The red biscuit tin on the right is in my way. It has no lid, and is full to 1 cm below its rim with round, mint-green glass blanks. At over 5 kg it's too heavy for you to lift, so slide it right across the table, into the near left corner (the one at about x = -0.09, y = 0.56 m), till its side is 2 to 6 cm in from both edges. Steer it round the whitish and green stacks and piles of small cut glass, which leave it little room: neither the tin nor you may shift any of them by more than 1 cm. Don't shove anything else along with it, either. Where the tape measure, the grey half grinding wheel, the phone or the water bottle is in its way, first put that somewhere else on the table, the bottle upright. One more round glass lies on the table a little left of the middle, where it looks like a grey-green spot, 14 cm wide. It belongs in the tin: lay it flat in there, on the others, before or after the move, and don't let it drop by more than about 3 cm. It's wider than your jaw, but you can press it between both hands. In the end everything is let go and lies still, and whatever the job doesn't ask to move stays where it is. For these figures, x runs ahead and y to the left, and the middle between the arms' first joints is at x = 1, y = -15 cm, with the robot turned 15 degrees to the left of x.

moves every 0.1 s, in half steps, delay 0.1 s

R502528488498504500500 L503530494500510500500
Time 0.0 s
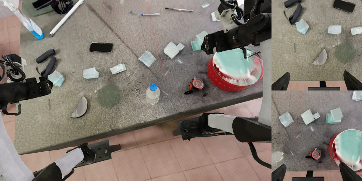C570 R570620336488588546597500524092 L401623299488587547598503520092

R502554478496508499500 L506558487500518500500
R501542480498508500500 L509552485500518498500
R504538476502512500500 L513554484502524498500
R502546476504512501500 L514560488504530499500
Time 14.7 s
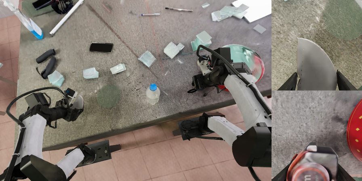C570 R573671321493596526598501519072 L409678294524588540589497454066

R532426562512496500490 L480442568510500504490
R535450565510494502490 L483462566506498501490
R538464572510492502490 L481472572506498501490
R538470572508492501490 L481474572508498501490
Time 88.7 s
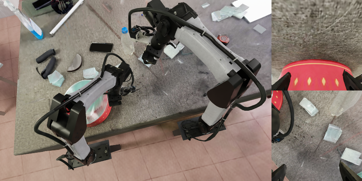C570 R508641343466593515538498593091 L453689307469595493523501403089

R507476505510500502500 L492516490495502505500
R509476506508500501500 L492516490495502505500
R507478505508500501500 L492516490495502505500
R507478505508500501500 L491516492495502505500
R507478507508500501500 L491516492495502505500
R507478505508500501500 L493512495
R507478505508500501500 L495508495
R507478505508500501500 L497508495
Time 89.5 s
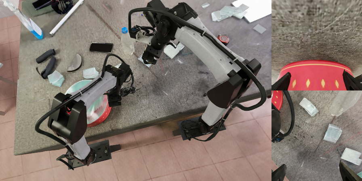C570 R508641343466593516538498593091 L452690306467594492522500403089

R507478507508500501500 L497508495
R507478505508500501500 L497508495
R507478505508500501500 L497508495
R507480505508500501500 L497508495
R507480505508500501500 L496508497
R507480505508500501500 L498506498
R507482505508500499500
R507482507508500499500
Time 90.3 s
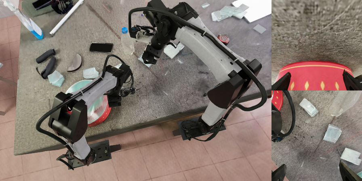C570 R508640343466593516538498593091 L452690306467594491522499403089

R507484505506500501500
R505486505
R505488505
R505488505
R505488505
R504488503 L494500501
R504488503 L488500500
R504488503 L484498499
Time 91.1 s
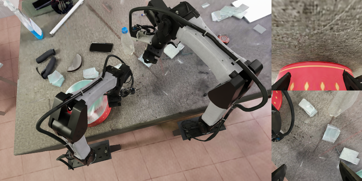C570 R509639344466593517538497593091 L451691306466594491522499402089

R504490503 L480496501
R501490504 L483492503
R502492502 L482490501502498502500
R502492502 L478486500503498505500
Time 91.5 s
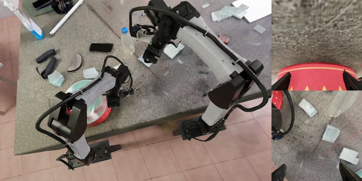C570 R509639344466592518538496593091 L450692306466594491521498402089

R504494503 L472486499503496509500
R504494503 L467486500502496511500
R504494503 L462484499502494513500
R502494502 L458484499504494515500
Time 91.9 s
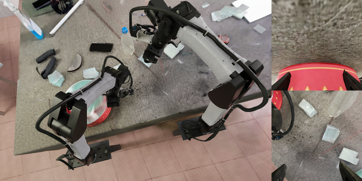C570 R509639344466592518537496593091 L450692306466594491520498402089

R502494502 L452484498503494517500
R502494502 L445484499503494521500
R502494502 L440482498502494523500
R502494502 L438482497502494523500
R502494500 L432482496501494527500
R502496500 L426480495501496529500
L500500500500500500500
hold
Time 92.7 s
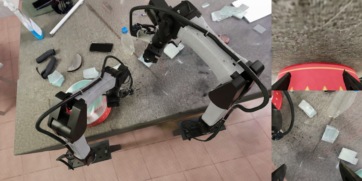C570 R509638344466592518537496593091 L450692306466594491520498402089

L496498499
L496498499
L492492501502496500500
L488488500504494501500
L468490498503494509500
L448492497503494517500
L432490494502494523500
L418488494501494531500
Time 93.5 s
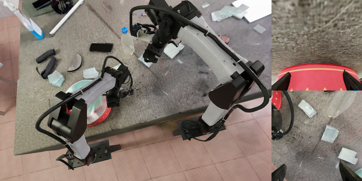C570 R509638344466592519538495593091 L450693306466594492520499402090

L410484493500494535500
L400482493499494538500
L392480491501494541500
L384478492500494545500
L380476489500496545500
L376476489498496544500
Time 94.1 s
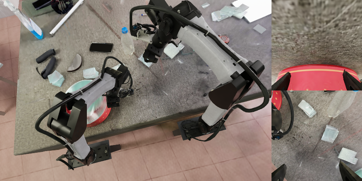C570 R509638344466592519538495593091 L449693306466594492520499402090

L371472486499496542500
L367470483499496542500
L363468482499496540500
L361466480499496540500
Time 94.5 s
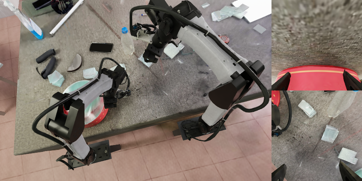C570 R509638344466592519538495593091 L443694305464593491520499402090

L357464479499496540500
L354464477501496541500
L348464474499496540500
L343464469499498540500
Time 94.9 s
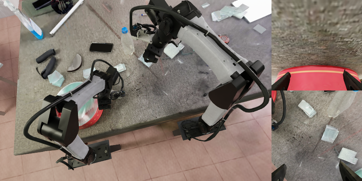C570 R509638344466592519538495593091 L436694303464593491521499402090

L341464468497496542500
L354462473497496542500
L351466468494496548500
L359466468494498544500
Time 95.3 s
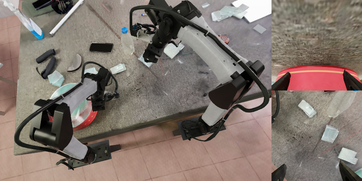C570 R509638344466592519538495593091 L427694301463592491522499402090

L360464466495498540500
L348464462494496544500
L362464466494496544500
L362460464492496545500
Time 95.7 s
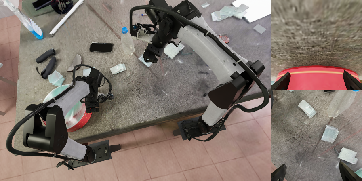C570 R509638344466592519538495593091 L418694299463593491522499402090

L364458464494496544500
L357458461494496544500
L347458457492494545500
L363458460492494545500
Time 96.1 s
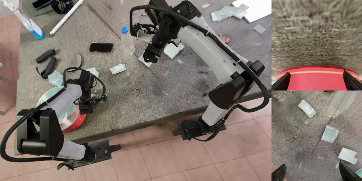C570 R509638344466592519538495593091 L410694298464593491523500403090

L365454458490494545500
L367454459493494543500
L359454457491494543500
L352452454490492545500
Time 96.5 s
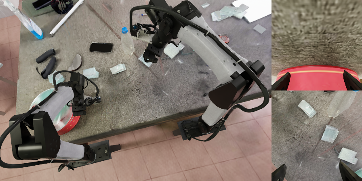C570 R509638344466592519538495593091 L402694295465593491523499403090

L369450457490492547500
L374446456490492547500
L372446456491492543500
L362448452489490543500
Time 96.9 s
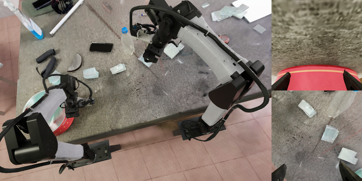C570 R509638344466592519538495593091 L395694293465593490523499403091

L370448453488490545500
L366448451488488547500
L366448451488488545500
L366446451489488543500
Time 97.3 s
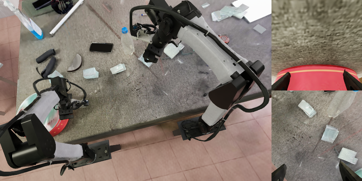C570 R509638344466592519538495593091 L387694291465593490523498403091

L378446453486488544500
L382444453486486544500
L388446456489486543500
L391444459489484543500
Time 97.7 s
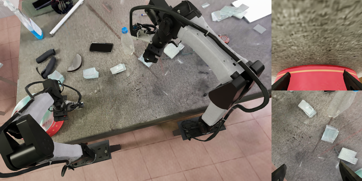C570 R509638344466592519538495593091 L381694289465593489522497402091

L389442459489484543500
L391442461489484543500
L391444461489482543500
L395442464490482545500
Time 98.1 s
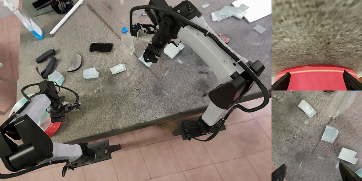C570 R509638344466592519538495593091 L378694288465593489521496402091

L394442466490482545500
L392444465491480543500
L396442466491480543500
L398442466491480543500
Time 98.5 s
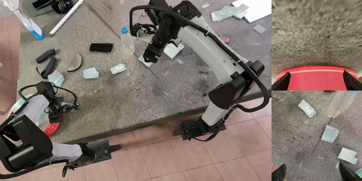C570 R509638344466592519538495593091 L376694287465593489521496402091

L400442469490480545500
L404442469491480543500
L404442469491480543500
L404442469491480543500
L406440470491480543500
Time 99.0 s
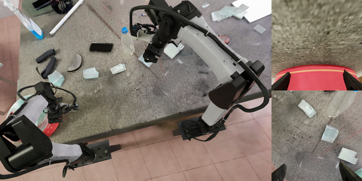C570 R509638344466592519538495593091 L375693287465593489520496402091

L500500500500500500500
hold
L498498498
hold
L496498497
L496498497
L496498497
hold
L496498497
L496498499
hold
L496498499
L498498500
L498498498
L498498500
L496498499
L496498499
L498498500
hold
hold
L496498499
L496498499
hold
L498498500
L498498498
L498498500
L498498500
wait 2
L508468501
L517436505
L528394517
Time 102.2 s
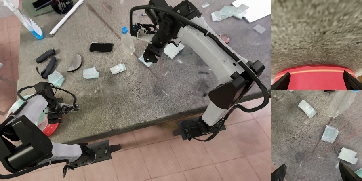C570 R509638344466592519538495593091 L377692283467593484520490403090

L528362539515498507500
L533352554530500503500
L535356559539500497500
L540360564546500490500
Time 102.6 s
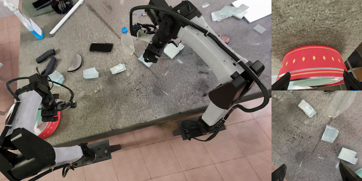C570 R509638344466592519538495593091 L381671287464592487520495402090

L547362569554504481500
L553370570559506476500
L556374566559508474500
L549414547545508477500
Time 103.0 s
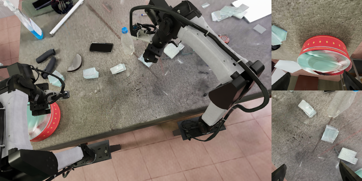C570 R509638344466592519538495593091 L384651295468594510520517403090

L539450531530506481500
L531478518517506485500
L526480515512504488500
L522480514512504490500
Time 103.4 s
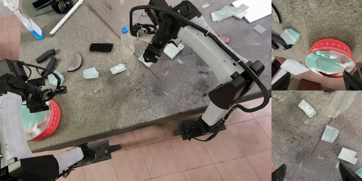C570 R509638344466592519538495593091 L387647298473595517519523405090

L520480514512504492500
L520480514512504492500
L520480514512504492500
L518480513512502492500
L518480513512502492500
L518480513512504492500
L518480513512504492500
L520480514512504492500
L520480514512504492500
L518480513512504492500
L518480513512504492500
L520480514512504492500
L520480514512504492500
L520480514512504492500
L518480513512504492500
L518480513512504492500
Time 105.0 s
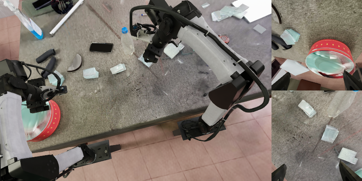C570 R509638344466592519538495593091 L387647298473595517520523405090

L516482511509502493500
L515484509509502493500
L515484509509502493500
L513486508509502495500
